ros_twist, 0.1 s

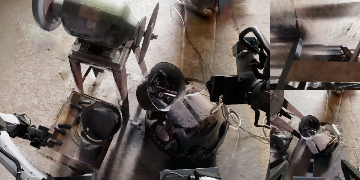R 274 -275 600, 51 1 -86, 1 -100 -1, 92. L 216 386 16, -14 -33 -93, 92 -38 0, 20. Camera 96 -9 1099, 33 -4 -94, -6 -100 2

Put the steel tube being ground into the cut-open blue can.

right_twist: {linear: {x: 0.000, y: 0.000, z: 0.000}, angular: {x: 0.00, y: 0.00, z: 0.00}}
right_gripper: {position: 0.092}
left_twist: {linear: {x: 0.005, y: -0.050, z: 0.206}, angular: {x: -0.05, y: 0.06, z: -0.09}}
left_gripper: {position: 0.000}
